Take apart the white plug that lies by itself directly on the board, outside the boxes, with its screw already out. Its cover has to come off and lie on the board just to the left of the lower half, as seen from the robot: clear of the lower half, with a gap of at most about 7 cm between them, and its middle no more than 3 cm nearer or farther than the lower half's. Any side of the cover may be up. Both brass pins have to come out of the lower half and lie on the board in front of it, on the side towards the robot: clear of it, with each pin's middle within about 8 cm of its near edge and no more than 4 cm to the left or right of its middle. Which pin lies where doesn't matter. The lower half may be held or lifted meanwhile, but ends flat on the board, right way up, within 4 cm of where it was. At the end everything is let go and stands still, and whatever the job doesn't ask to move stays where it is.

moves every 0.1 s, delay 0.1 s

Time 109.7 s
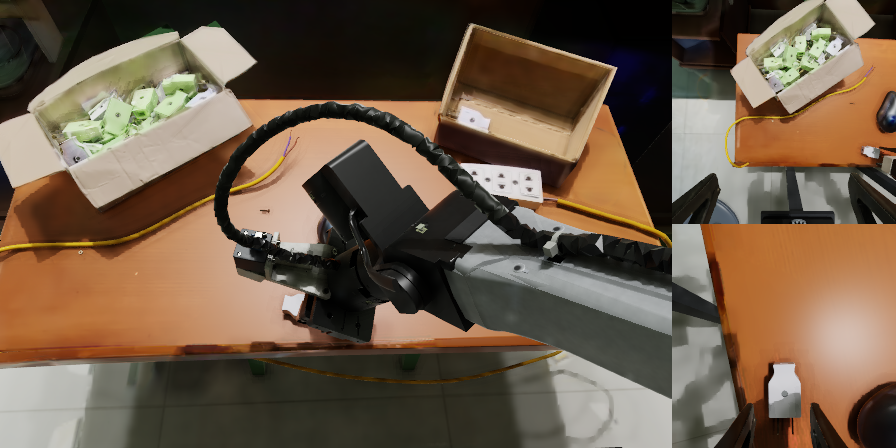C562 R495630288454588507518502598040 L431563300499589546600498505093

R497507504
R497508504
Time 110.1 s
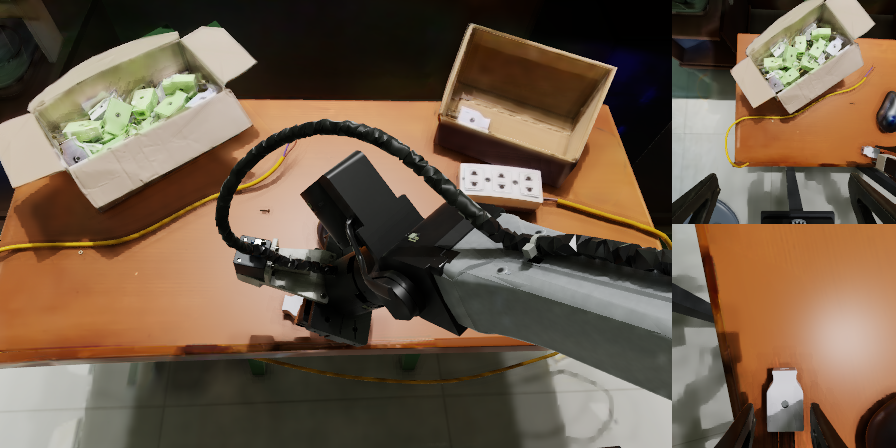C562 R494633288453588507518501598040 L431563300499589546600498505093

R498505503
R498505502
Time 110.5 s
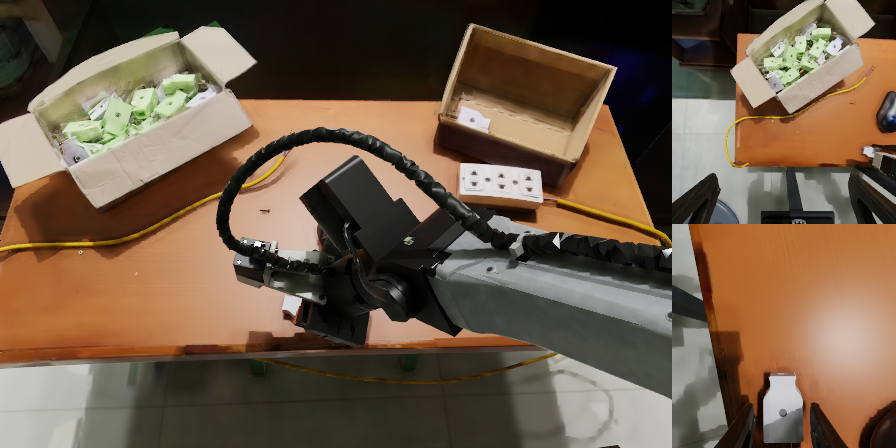C562 R494635289453588508518501598040 L431563300499589546600498505093

hold
hold
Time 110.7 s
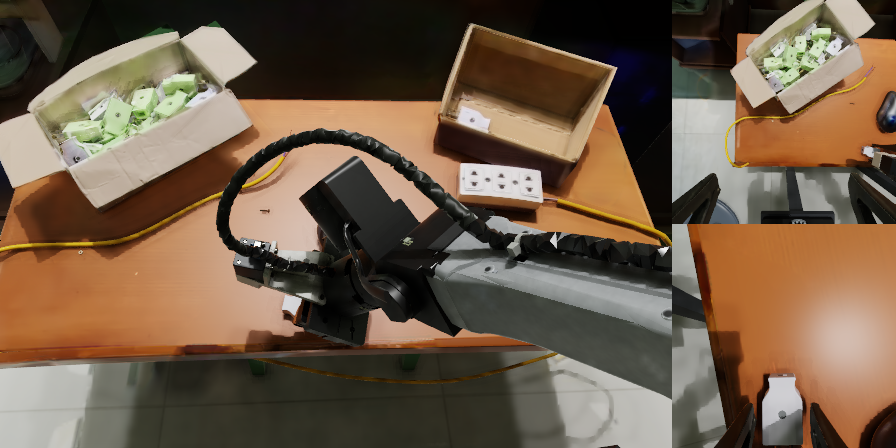C562 R493635289453588508518501598040 L431563300499589546600498505093

hold
hold
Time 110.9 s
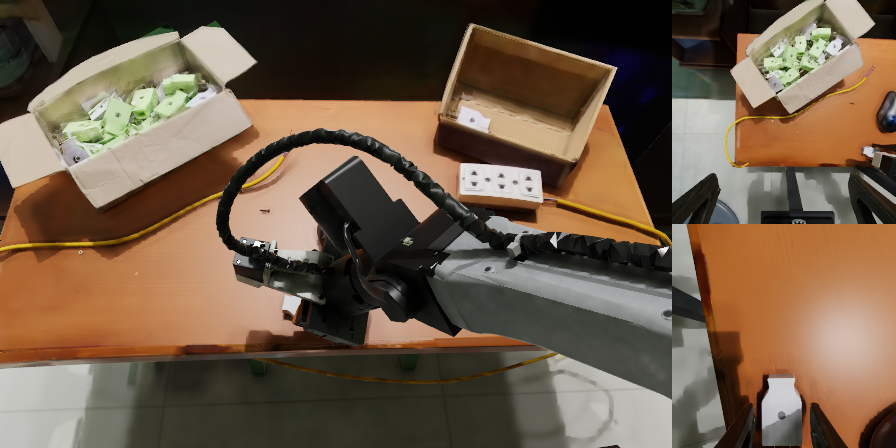C562 R493635289453588508518501598040 L431563300499589546600498505093

R500500500500500500480
R500500500500500500480
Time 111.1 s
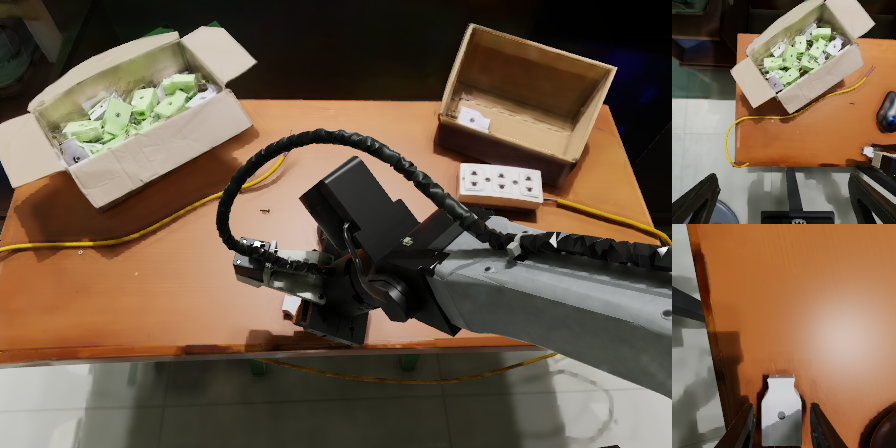C562 R493635289453588508518501598035 L431563300499589546600498505093

R500500500500500500490
R500500500500500500495
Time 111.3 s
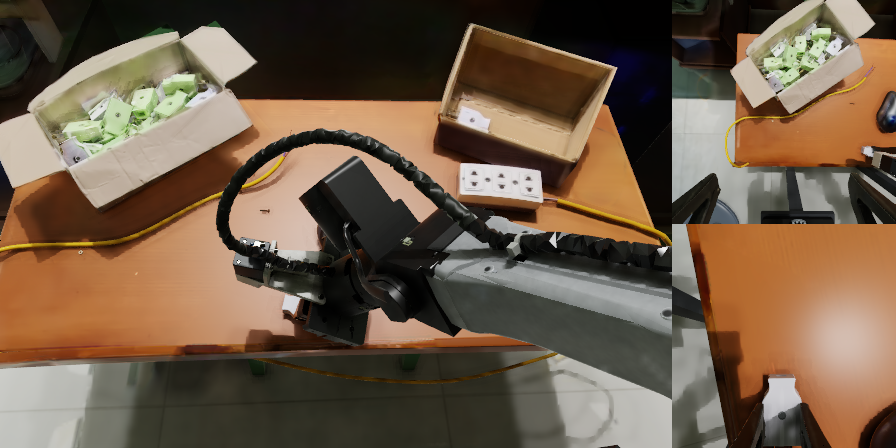C562 R493635289453588508518501598026 L431563300499589546600498505093

R500500500500500500495
R500500500500500500495
R502500502500500500505
R503499505
R505499508
R505499509
R506499511
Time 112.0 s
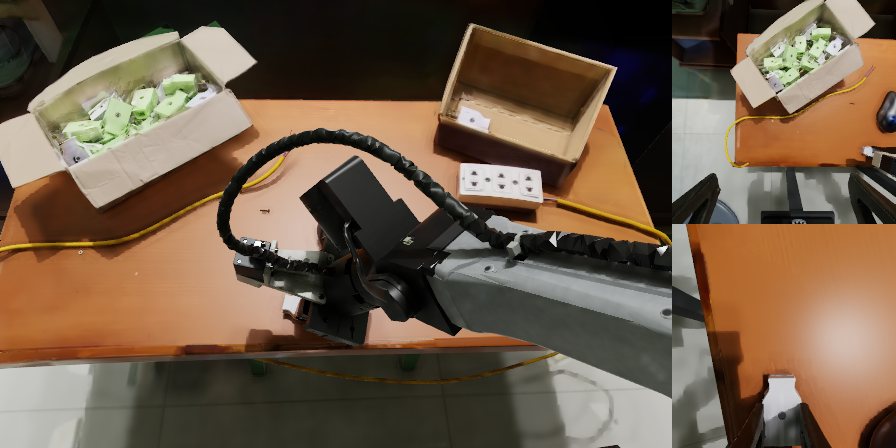C562 R493635289452588508518501598026 L431563300499589546600498505093

R507500511
R506499509
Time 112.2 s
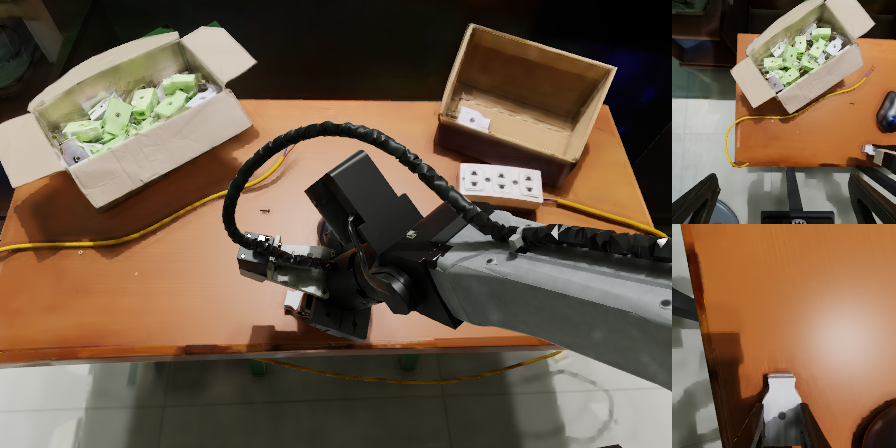C562 R494635291452587508519501598026 L431563300499589546600498505093

R505499506
R504494505
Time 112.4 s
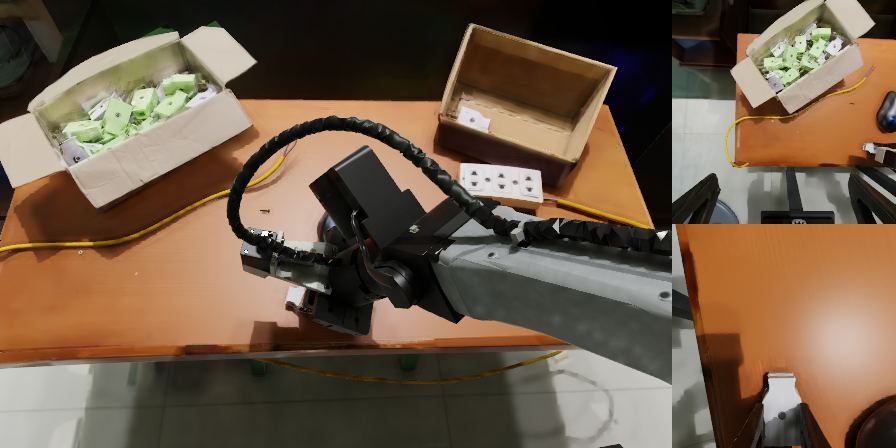C562 R494635292452587508519501598026 L431563300499589546600498505093

R504488503
R503479504
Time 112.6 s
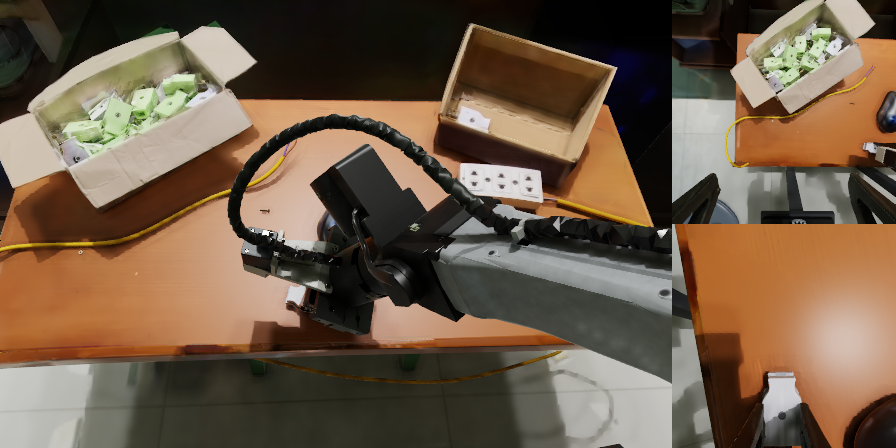C562 R495635292452587508518501598026 L431563300499589546600498505093

R502471504
R495468505
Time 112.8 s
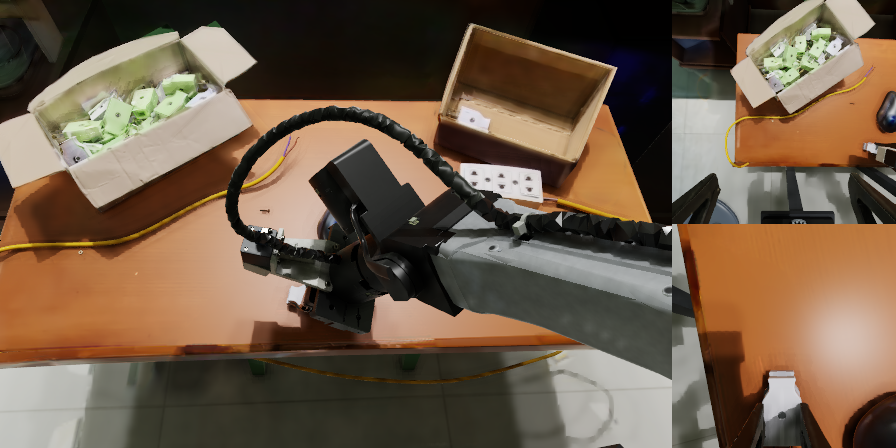C562 R495633292453588507518502598026 L431563300499589546600498505093

R489468504
R476478503
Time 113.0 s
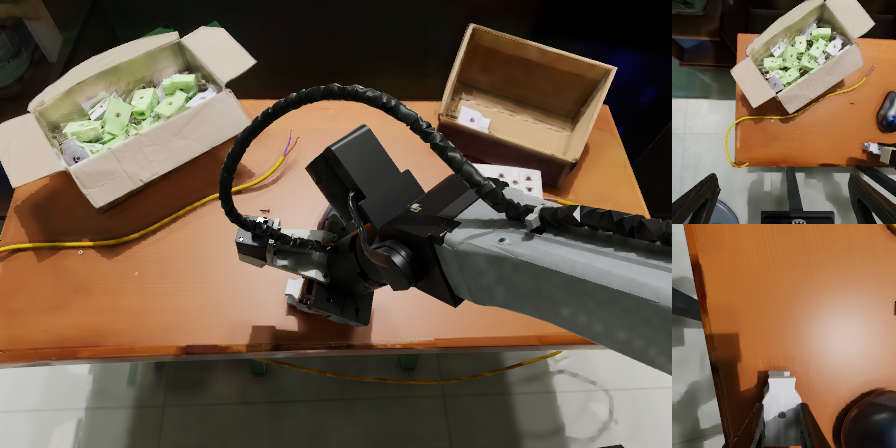C562 R494629293453588507518501598026 L431563300499589546600498505093

R467487502
R471495501
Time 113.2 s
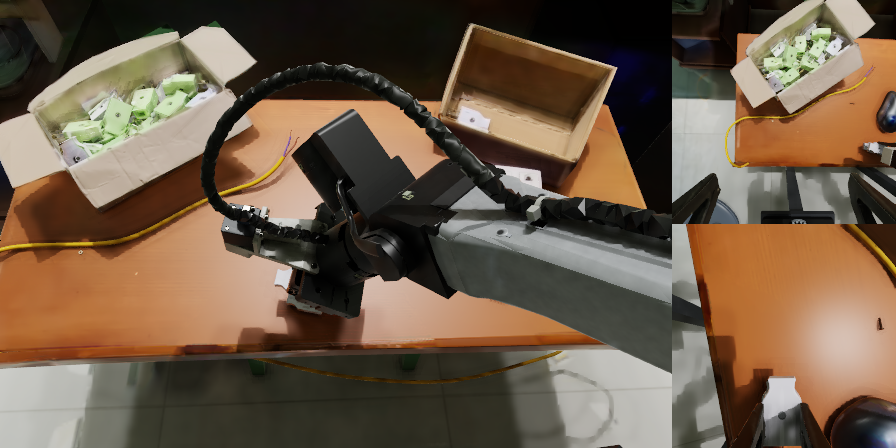C562 R490626293452587508517500599026 L431563300499589546600498505093

R480508502
R487513504
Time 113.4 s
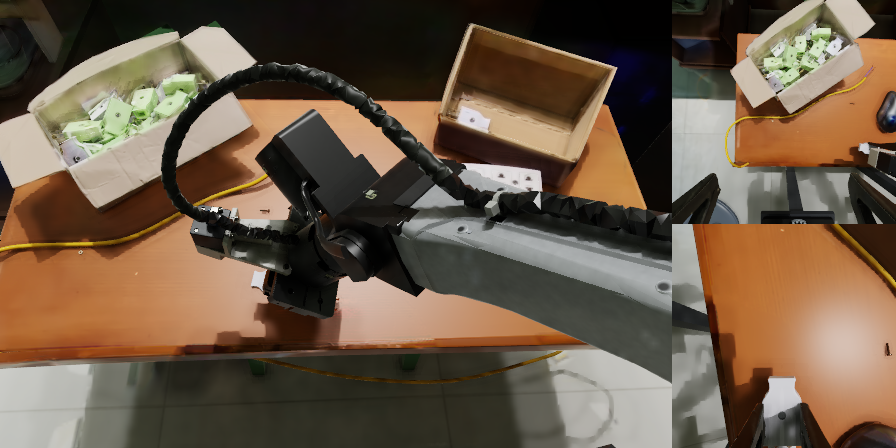C562 R485627293453588507516501599026 L431563300499589546600498505093

R486514506
R486511507
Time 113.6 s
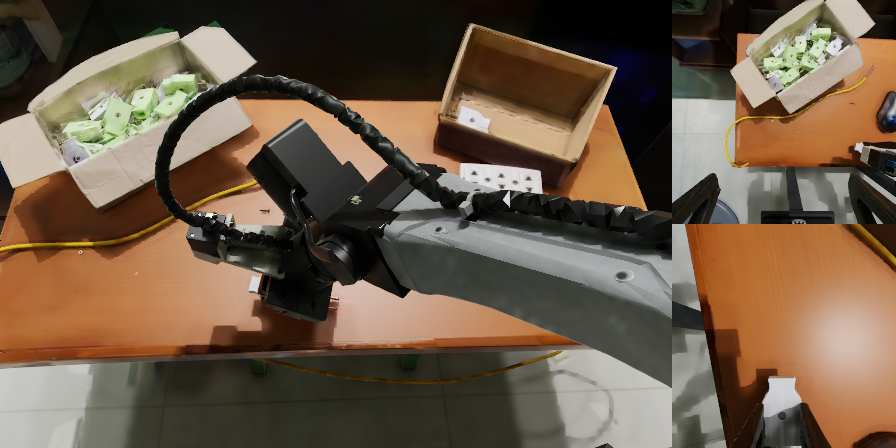C562 R484630292454589506517502599026 L431563300499589546600498505093

R488506507502501502500
R491504506502501503500
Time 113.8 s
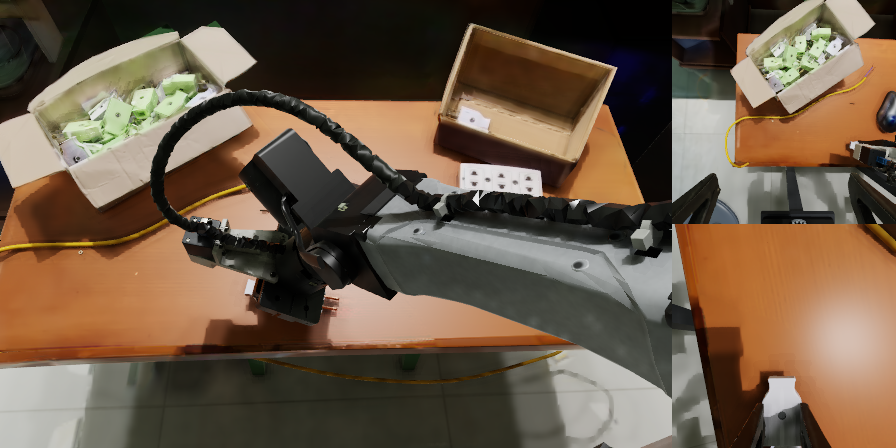C562 R482633293455589506517502598026 L431563300499589546600498505093

R493504505502500502500
R494505504
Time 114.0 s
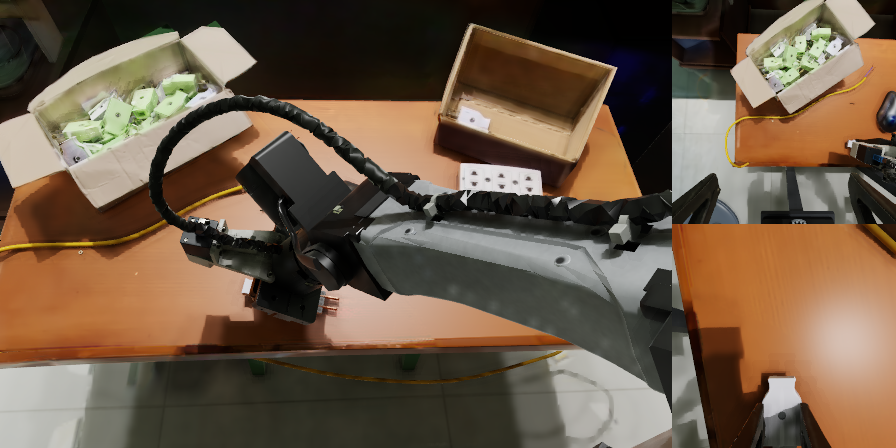C562 R481633294454588507518502598026 L431563300499589546600498505093

R496508502
R497508501
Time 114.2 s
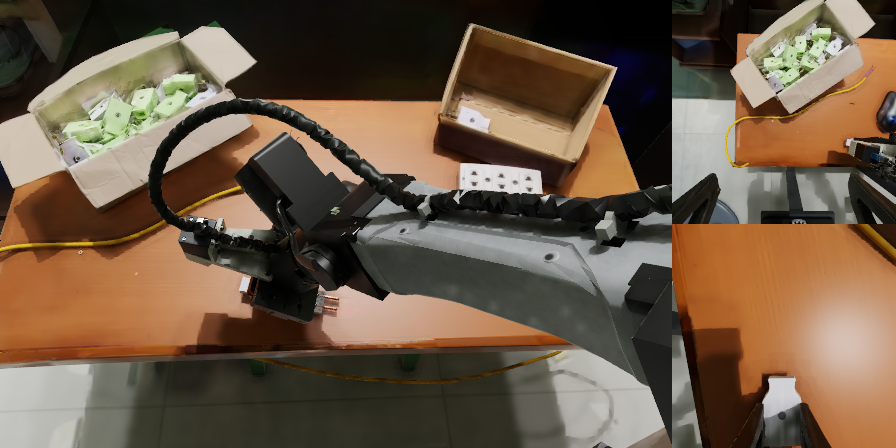C562 R480634294453588507518501598026 L431563300499589546600498505093

R498509501
R498506501
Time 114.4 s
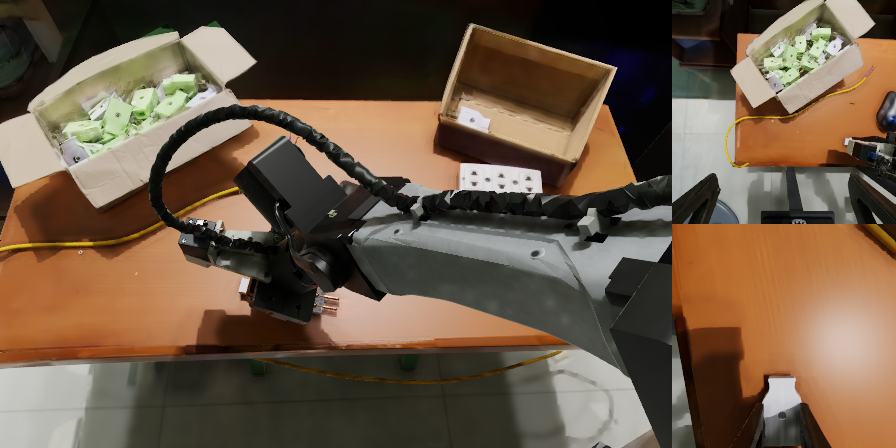C562 R480636294453588507518501598026 L431563300499589546600498505093

R498503501
hold
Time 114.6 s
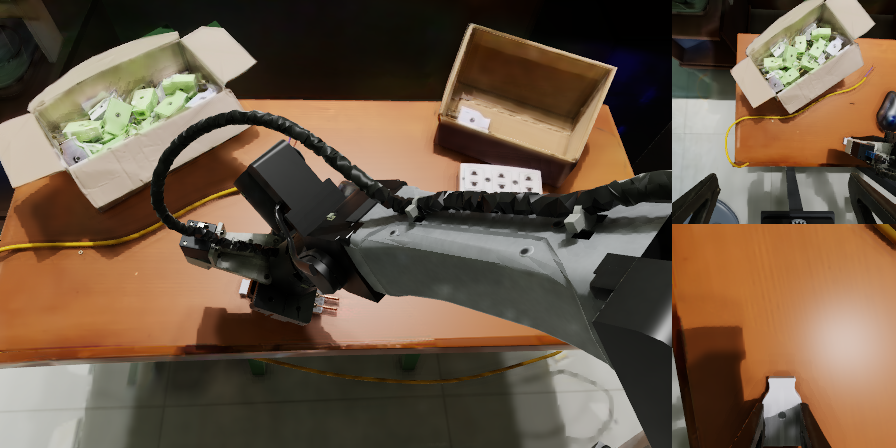C562 R480637294453588507518501598026 L431563300499589546600498505093

hold
hold
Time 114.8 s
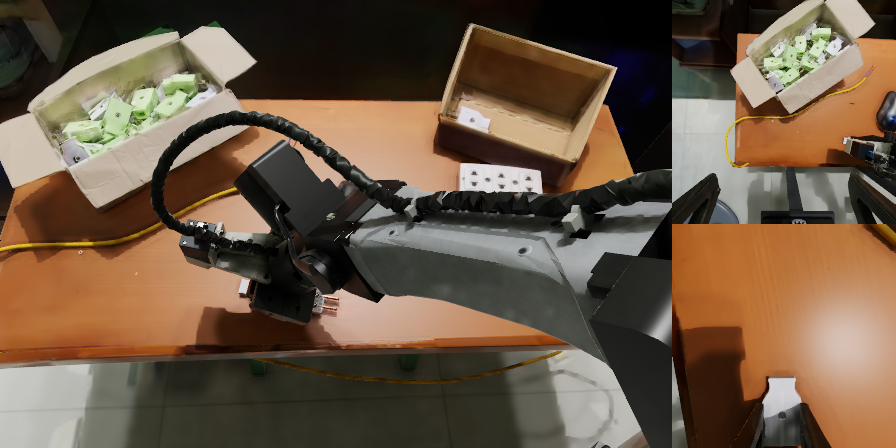C562 R480637294453588508518501598026 L431563300499589546600498505093

hold
hold
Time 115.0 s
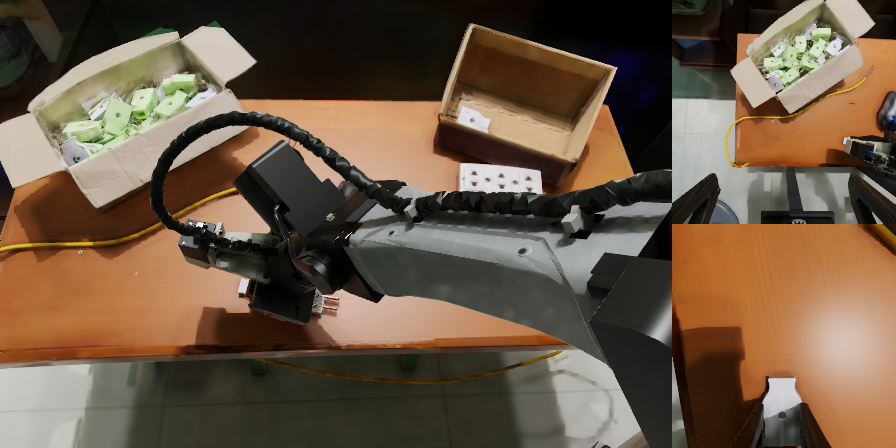C562 R479637294453588508517501598026 L431563300499589546600498505093

hold
R500501500500501500514
R500501499500501500510
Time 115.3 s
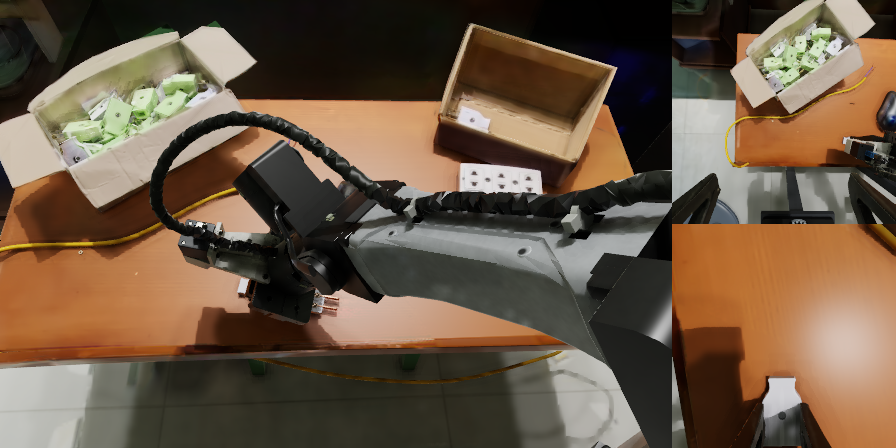C562 R479637295453588508518501598028 L431563300499589546600498505093

R500501499500500500505
hold
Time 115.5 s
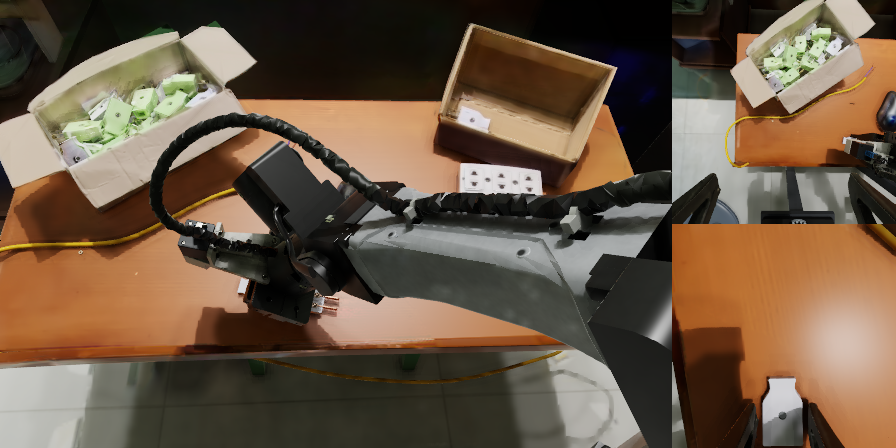C562 R479637294453588508518501598036 L431563300499589546600498505093

hold
hold
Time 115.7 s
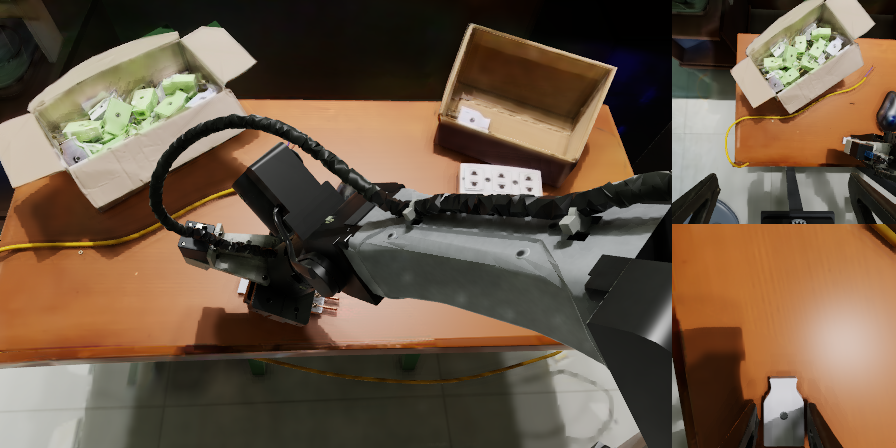C562 R479637294453588508518501598036 L431563300499589546600498505093

hold
R501494500
R501488500
R501479500
R500470501
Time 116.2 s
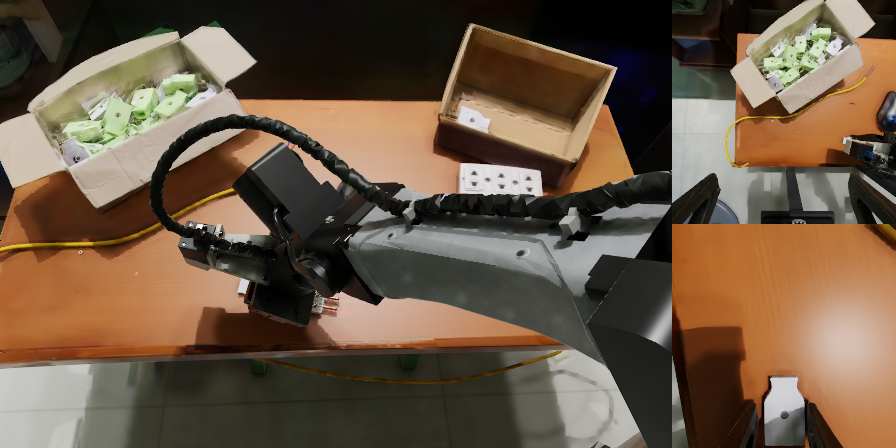C562 R480637294454588507518501598036 L431563300499589546600498505093

R505464501
R511463500502500503500
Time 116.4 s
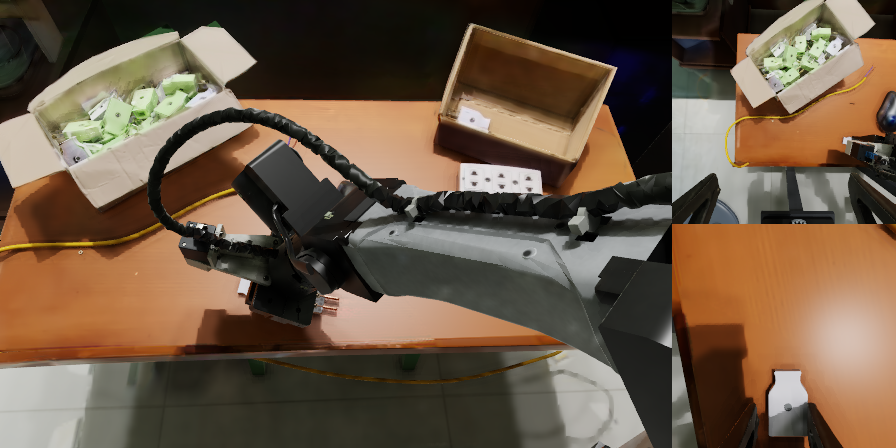C562 R480635293455589507518502598036 L431563300499589546600498505093

R526472495
R537483491
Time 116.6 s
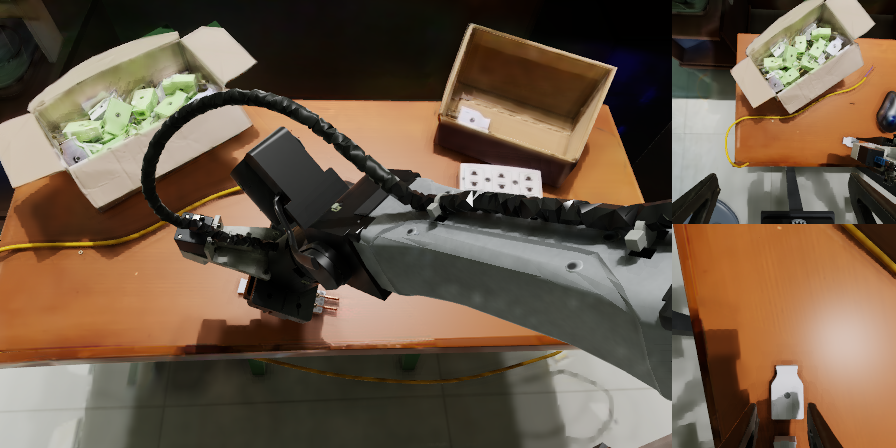C562 R481630293453588508518500598036 L431563300499589546600498505093

R535492490
R530496489
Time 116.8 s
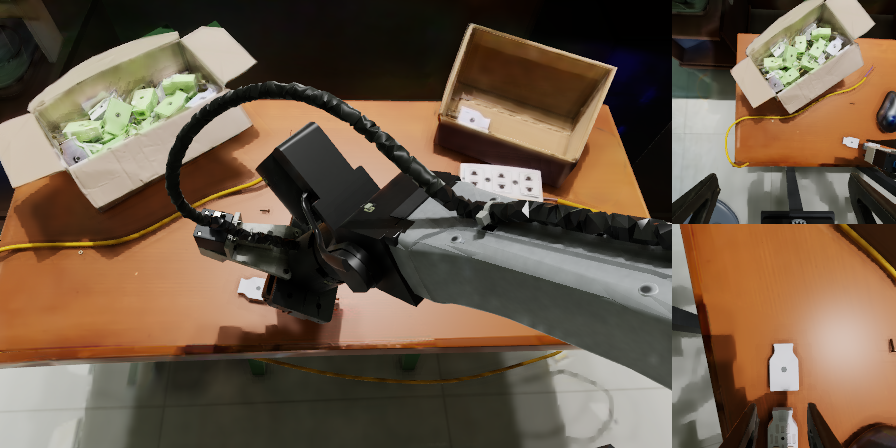C562 R487629293453588509520500598036 L431563300499589546600498505093

R524496491500497501500
R524497491500497501500
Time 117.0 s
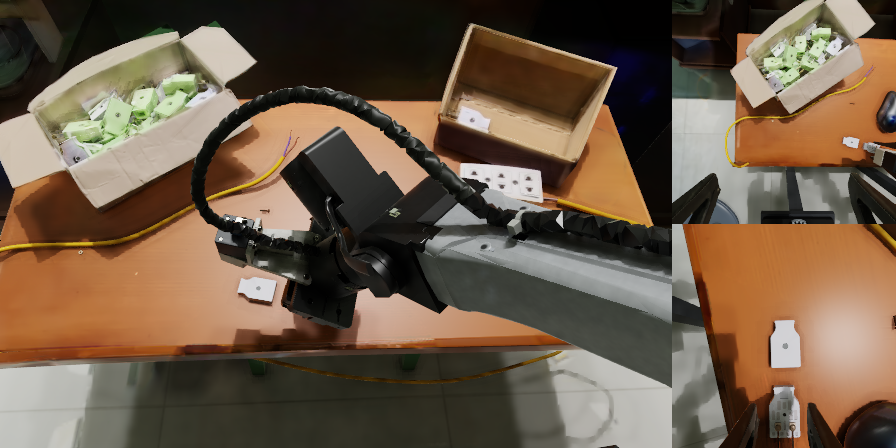C562 R491629291454588509520500598036 L431563300499589546600498505093

R521496493500497502500
R514494495500497502500
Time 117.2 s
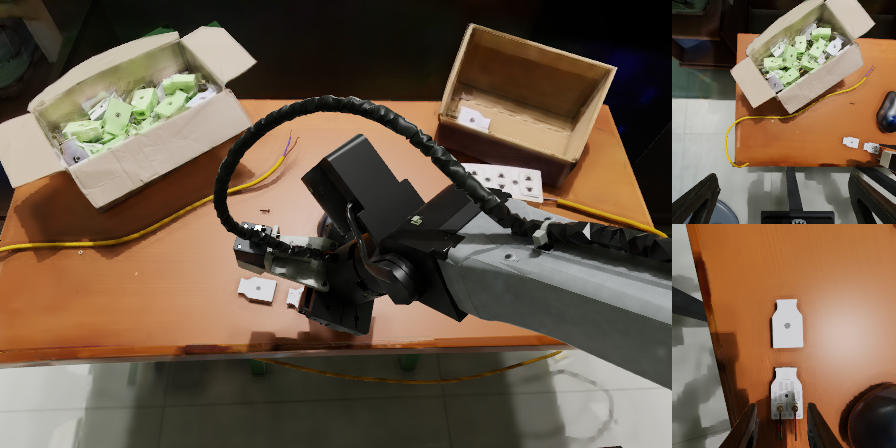C562 R495630290455589509520500598036 L431563300499589546600498505093

R511495495500497502473
R509495495500498502473
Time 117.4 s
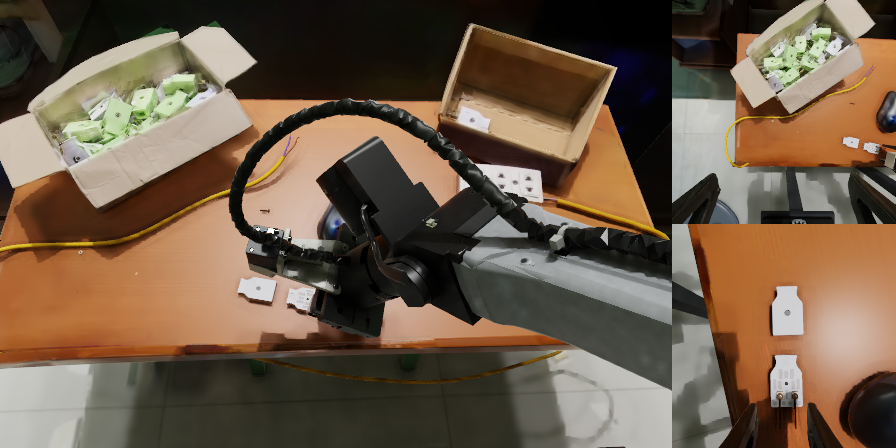C562 R498631290455589509519500598029 L431563300499589546600498505093

R510496495500498503487
R510495496500498503500
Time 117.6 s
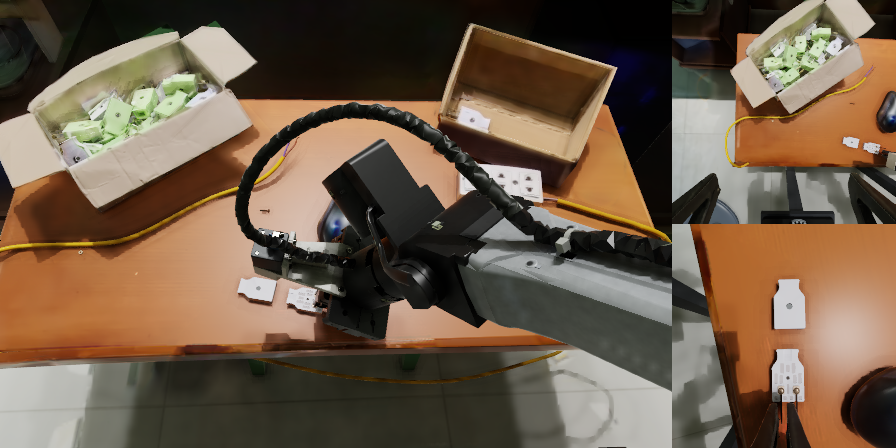C562 R499631289455589508519501598008 L431563300499589546600498505093

R509495497501498503500
R507494498501498503500
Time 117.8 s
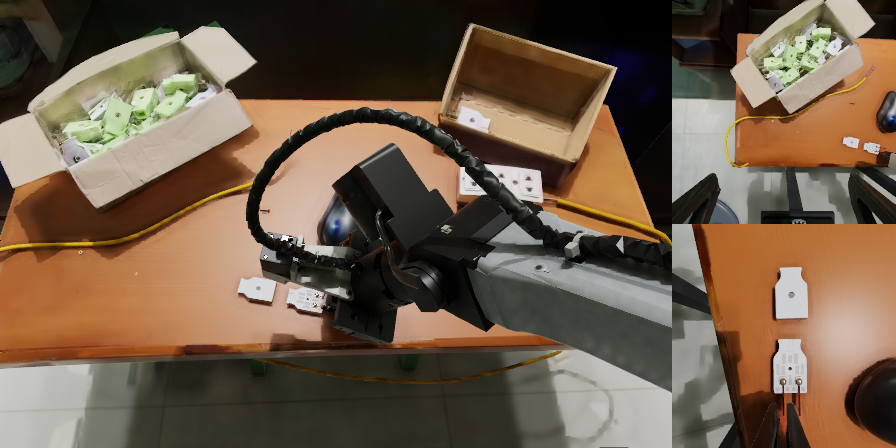C562 R501632289455589508519501598008 L431563300499589546600498505093

R504494498501498503500
R501492500502498503500
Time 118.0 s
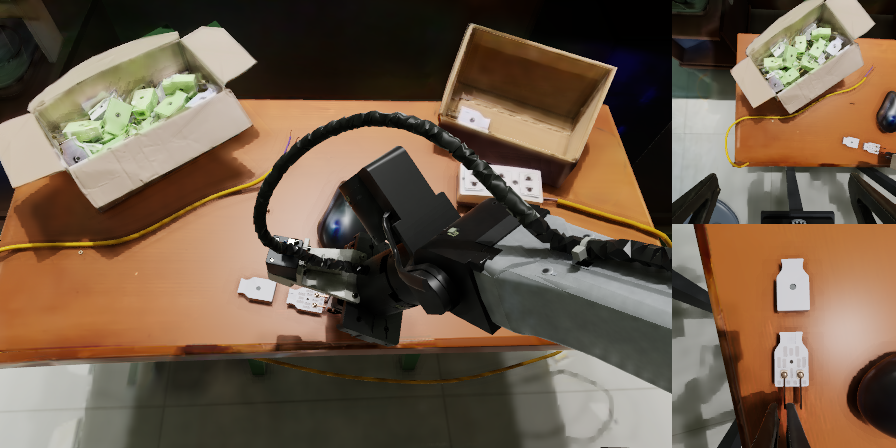C562 R502632288455589507519501598008 L431563300499589546600498505093

R500491500502498503500
R499491500502499504500
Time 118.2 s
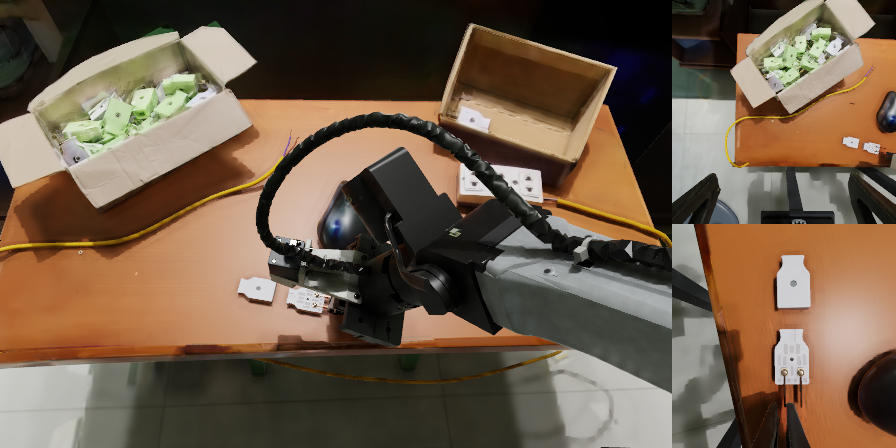C562 R503633288455589507519501598008 L431563300499589546600498505093

R499491500501499504500
R499492500501499503500
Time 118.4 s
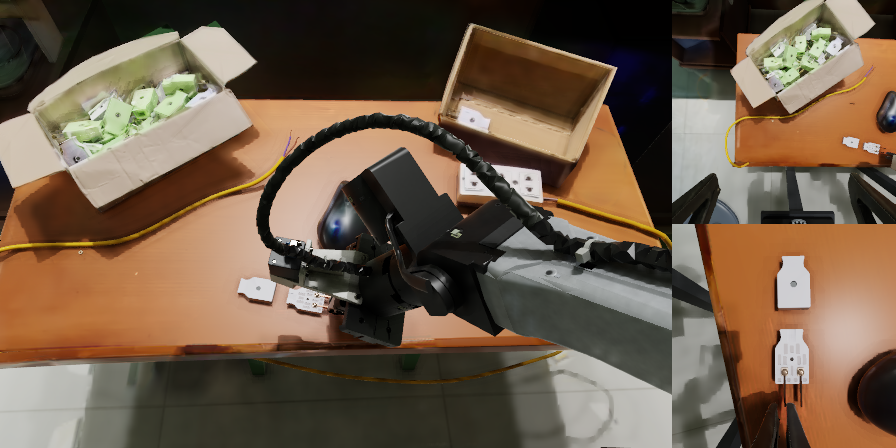C562 R503632288455589507519501598008 L431563300499589546600498505093

R499492501501499503500
R499495501
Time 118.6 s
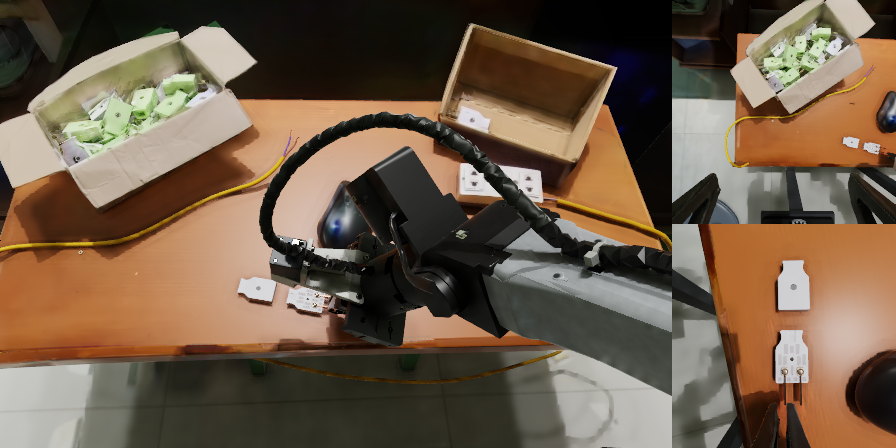C562 R502631288454588508518501598008 L431563300499589546600498505093

R500497500
hold
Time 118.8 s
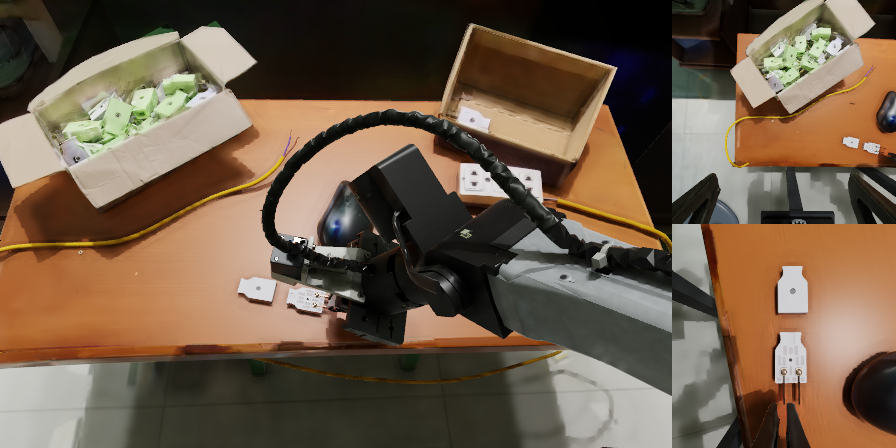C562 R502631288452588508518500598008 L431563300499589546600498505093

hold
hold
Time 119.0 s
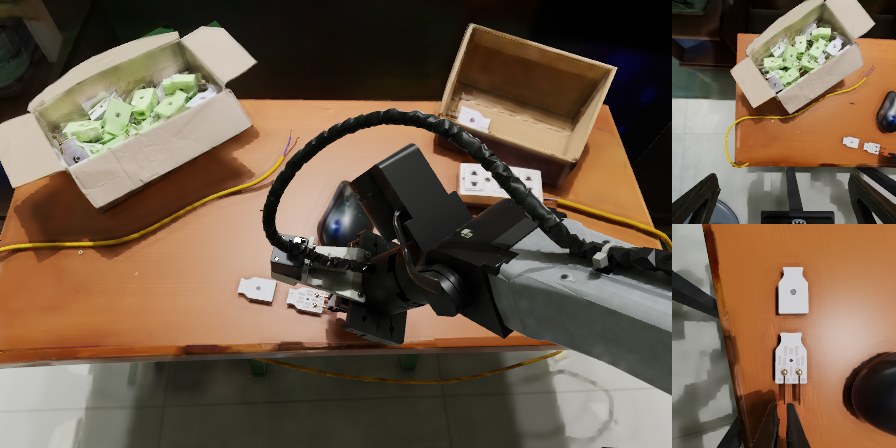C562 R502630288452587508518501598008 L431563300499589546600498505093

hold
R501505500
R501509500500501499500
R502511500
R501513500
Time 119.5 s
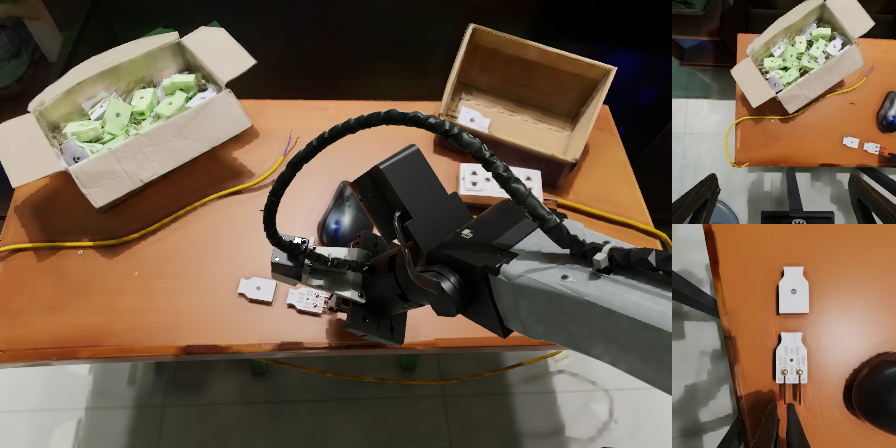C562 R502631288452587508518501598008 L431563300499589546600498505093

R500514501
R500515502
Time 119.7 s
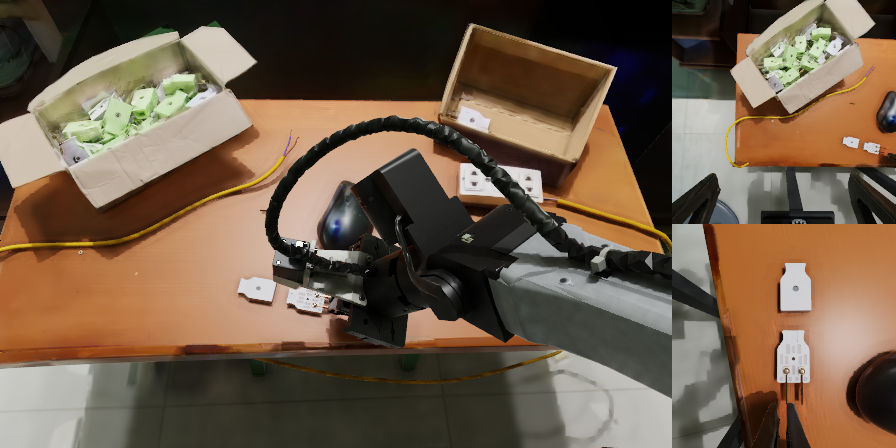C562 R503632288452587508518501598008 L431563300499589546600498505093

R499516502
R499515502
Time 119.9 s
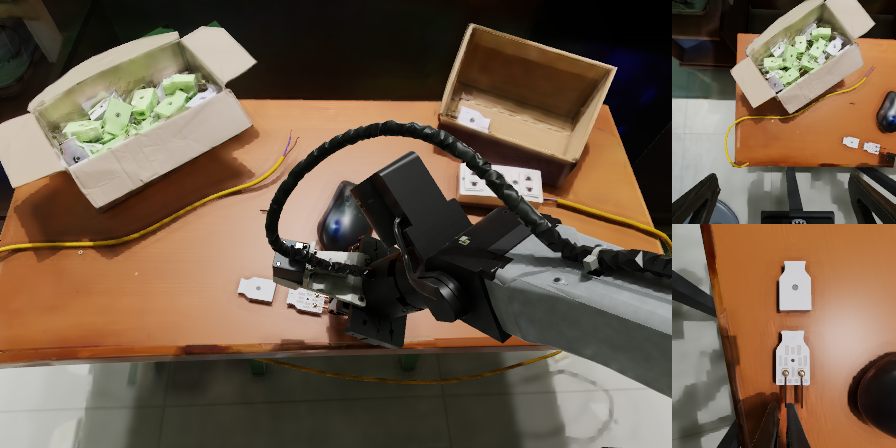C562 R502633288452587508518501598008 L431563300499589546600498505093

R499512502
R499510502
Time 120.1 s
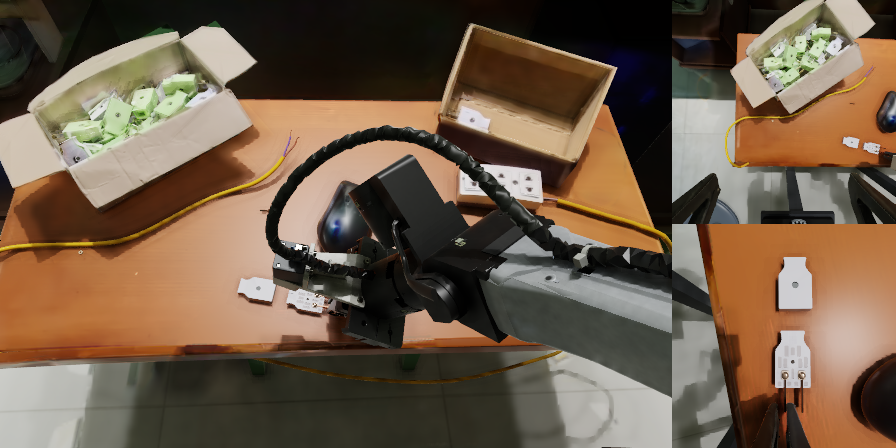C562 R502634288452587508518501598008 L431563300499589546600498505093

R500508501
R500509500
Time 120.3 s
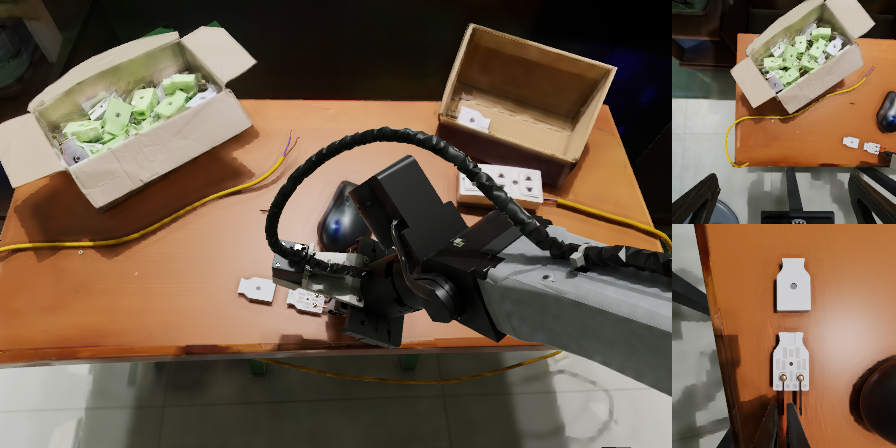C562 R502634289452587508518500598008 L431563300499589546600498505093

R501508500
R501508500
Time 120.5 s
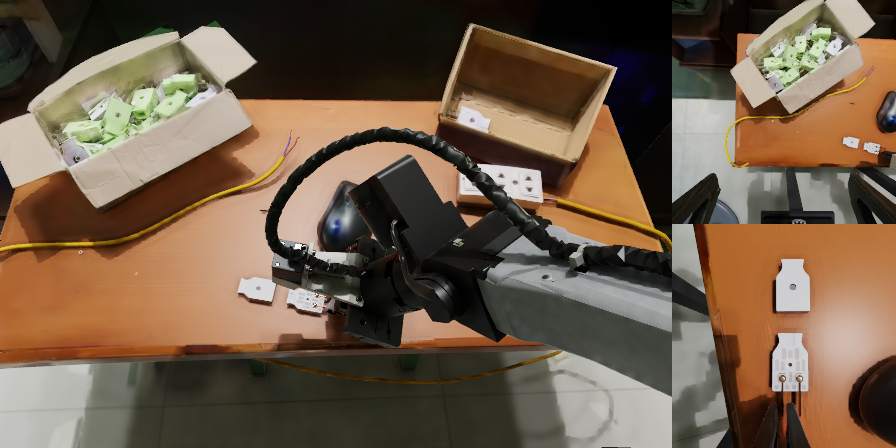C562 R502634289452587509518500598008 L431563300499589546600498505093

R501507499
R501505500
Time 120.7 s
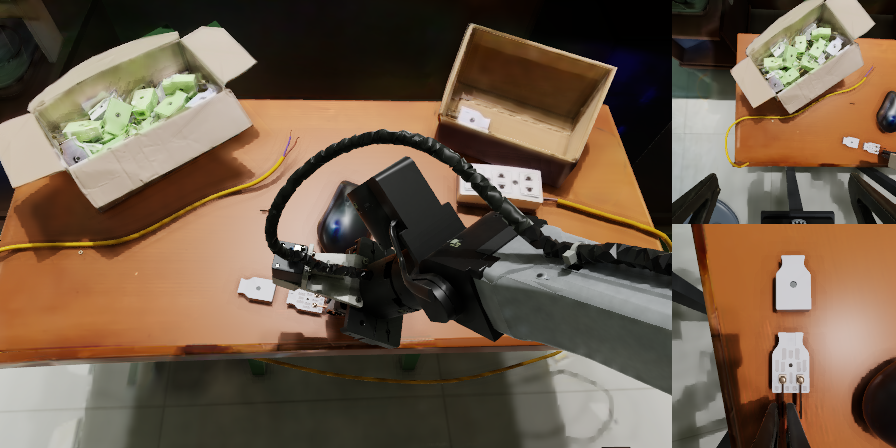C562 R502635289452587508518501598008 L431563300499589546600498505093

R500502501
hold
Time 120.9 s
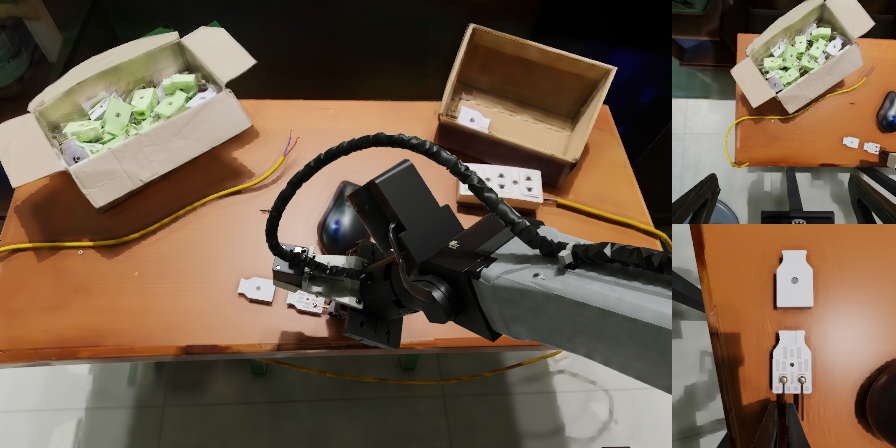C562 R502636288452588508518501598008 L431563300499589546600498505093

hold
hold
